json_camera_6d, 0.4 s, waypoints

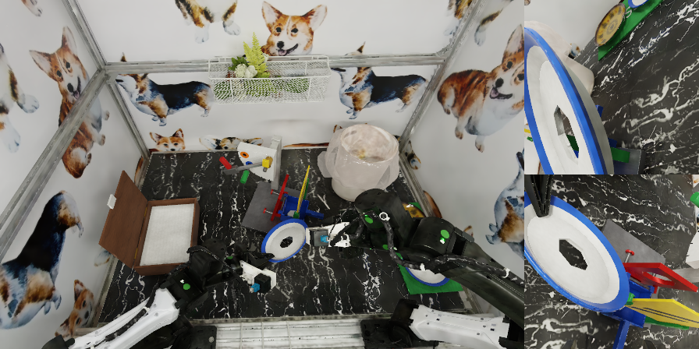R 146 135 656, -60 9 79, -5 -100 7, 35. L 18 225 732, 88 -9 47, 1 98 18, 4. Camera 894, -1 -63 -77
{"right": {"position": [0.146, 0.135, 0.656], "rotation": [-0.796, -0.006, -0.605, -0.049, -0.996, 0.074], "gripper": 0.035}, "left": {"position": [0.018, 0.225, 0.732], "rotation": [0.474, 0.152, -0.867, 0.008, 0.984, 0.177], "gripper": 0.004}}

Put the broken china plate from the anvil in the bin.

{"right": {"position": [0.161, 0.155, 0.651], "rotation": [-0.738, 0.350, -0.577, -0.404, -0.914, -0.037], "gripper": 0.035}, "left": {"position": [0.030, 0.230, 0.741], "rotation": [0.513, 0.358, -0.780, -0.137, 0.932, 0.337], "gripper": 0.000}}
